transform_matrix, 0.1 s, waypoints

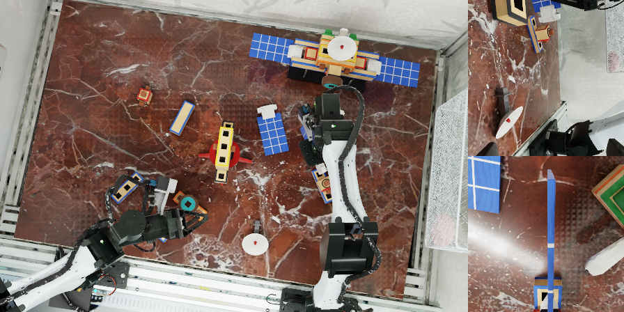R 388 -238 88, 1 1 -100, 52 -85 0, 2. L 175 32 154, 36 -88 -31, -3 -34 94, 69. Camera 126 -62 1361, 17 3 -98, 15 -99 0
right matrix: 0.852 0.524 0.009 0.388 0.524 -0.852 0.007 -0.238 0.011 -0.001 -1.000 0.088; gripper: 0.002
left matrix: 0.934 -0.031 0.356 0.175 0.325 -0.342 -0.882 0.032 0.149 0.939 -0.310 0.154; gripper: 0.069

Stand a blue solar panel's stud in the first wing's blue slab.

right matrix: 0.853 0.521 0.002 0.385 0.521 -0.853 0.003 -0.240 0.003 -0.001 -1.000 0.074; gripper: 0.000
left matrix: 0.930 -0.037 0.367 0.176 0.333 -0.342 -0.879 0.032 0.158 0.939 -0.306 0.155; gripper: 0.070
